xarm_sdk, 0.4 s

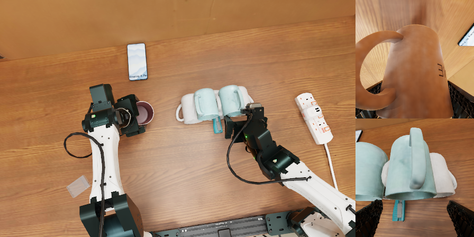R 369 -109 118, 73 7 -68, -1 -99 -12, 90. L 434 222 124, 26 -43 -86, 97 15 22, 80. Camera 225 124 957, 20 -3 -98, -15 -99 0
right.set_servo_cartesian([369.0, -109.3, 117.6, -170.2, -46.0, -7.9])
right.set_gripper_position(785)
left.set_servo_cartesian([433.6, 221.6, 124.5, 165.9, 27.0, 92.1])
left.set_gripper_position(701)

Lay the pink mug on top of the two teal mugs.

right.set_servo_cartesian([339.3, -113.7, 150.2, -168.9, -47.0, -7.8])
right.set_gripper_position(847)
left.set_servo_cartesian([444.4, 182.1, 190.4, 153.6, 10.7, 71.9])
left.set_gripper_position(336)
